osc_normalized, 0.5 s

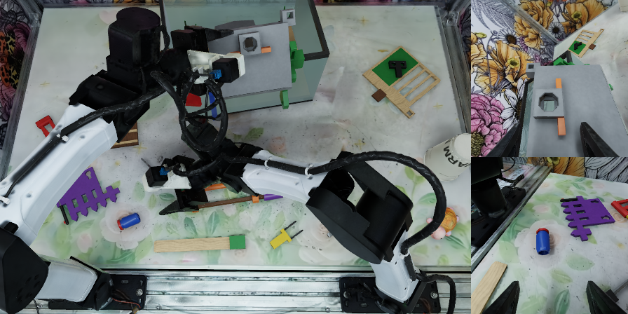R 195 176 64, -29 82 -49, 94 33 -1, 68. L 400 28 288, 52 -78 -34, -66 -12 -74, 61. Camera -1 3 844, 34 2 -94, 1 -100 -2

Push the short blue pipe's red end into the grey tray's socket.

[-0.046, 0.084, -0.044, 0.011, -0.027, 0.077, -0.44, 0.000, 0.000, 0.000, 0.000, 0.000, 0.000, -0.30]
